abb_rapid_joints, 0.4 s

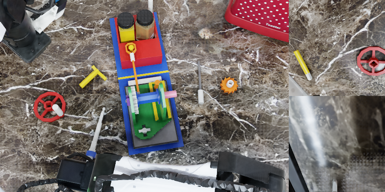R joints 79 117 83 -56 0 -2, 73 67 21, -1 0 -100, 99 -17 -1, 4. L joints -12 104 106 -81 -12 28, 367 256 209, 22 15 -96, -62 -74 -26, 37. Camera 1 -2 853, 36 1 -93, 0 -100 -1
T_ROB_R: MoveAbsJ [79.0,117.2,83.1,-55.7,0.1,-1.6], vmax, fine, tool0;
T_ROB_R: g_MoveTo 3.6;
T_ROB_L: MoveAbsJ [-12.5,103.5,105.8,-81.4,-11.8,28.4], vmax, fine, tool0;
T_ROB_L: g_MoveTo 36.7;

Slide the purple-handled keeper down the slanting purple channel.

T_ROB_R: MoveAbsJ [80.7,113.1,89.3,-64.6,9.4,-20.0], vmax, fine, tool0;
T_ROB_R: g_MoveTo 0.0;
T_ROB_L: MoveAbsJ [-23.1,102.3,103.0,-83.2,-10.6,5.8], vmax, fine, tool0;
T_ROB_L: g_MoveTo 37.2;
